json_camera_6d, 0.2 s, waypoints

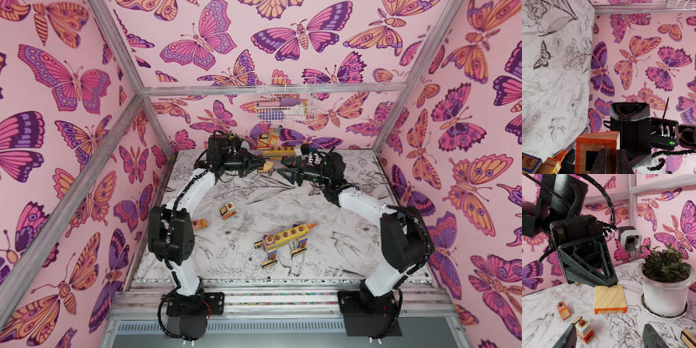R 78 -28 816, -94 -24 25, 34 -63 70, 49. L 5 -44 834, 94 -4 34, 23 -67 -71, 8. Camera 908, -2 -62 -79
{"right": {"position": [0.078, -0.028, 0.816], "rotation": [0.014, -0.740, -0.673, 0.343, -0.628, 0.698], "gripper": 0.049}, "left": {"position": [0.005, -0.044, 0.834], "rotation": [-0.255, -0.739, 0.623, 0.226, -0.672, -0.705], "gripper": 0.008}}

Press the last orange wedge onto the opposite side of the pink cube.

{"right": {"position": [0.072, -0.032, 0.818], "rotation": [0.019, -0.738, -0.674, 0.343, -0.628, 0.698], "gripper": 0.049}, "left": {"position": [0.006, -0.043, 0.833], "rotation": [-0.240, -0.741, 0.627, 0.217, -0.670, -0.710], "gripper": 0.000}}
